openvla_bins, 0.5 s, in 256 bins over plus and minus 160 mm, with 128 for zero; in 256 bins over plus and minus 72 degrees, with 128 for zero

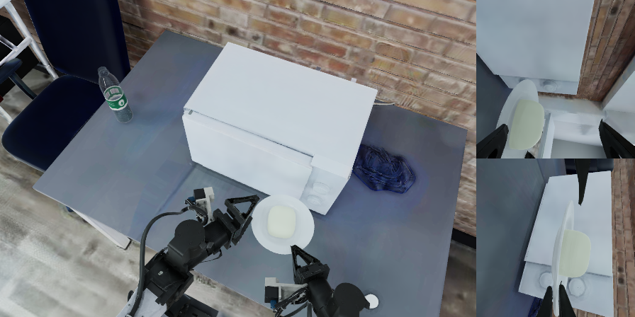R 137 221 797, -35 -64 68, -5 -72 -69, 5. L 28 121 785, 76 -47 46, 13 -58 -80, 92. Camera 971, 0 -49 -87

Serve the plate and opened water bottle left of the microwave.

128 130 130 127 128 129 0 123 149 120 128 132 135 255
